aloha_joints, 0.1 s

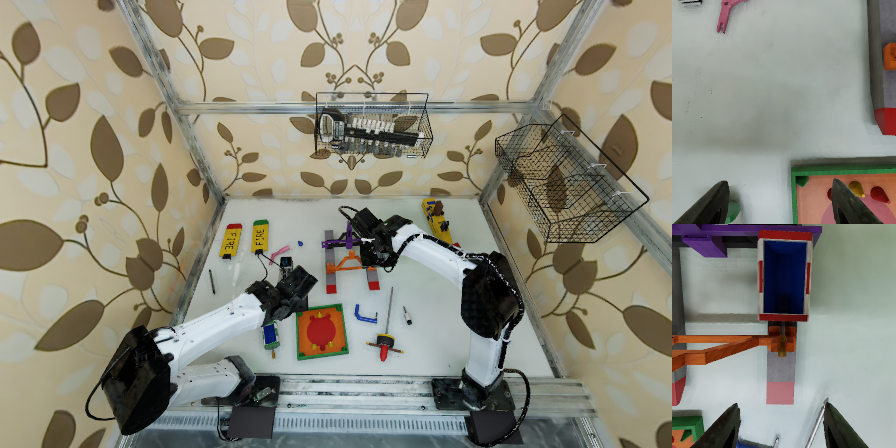R joints 39 110 91 -58 12 34, 342 -68 124, 30 -1 -95, 8 -100 3, 53. L joints -42 68 40 -42 -25 -43, 233 192 105, 52 9 -85, 10 -99 -5, 65. Camera -124 31 871, 64 3 -77, 2 -100 -2
[-0.726, 1.180, 0.695, -0.731, -0.433, -0.758, 0.69, 0.687, 1.916, 1.584, -1.008, 0.202, 0.585, 0.56]

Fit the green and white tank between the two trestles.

[-0.653, 1.101, 0.670, -0.913, -0.300, -0.796, 0.72, 0.744, 1.805, 1.336, -0.731, 0.295, 0.641, 0.55]
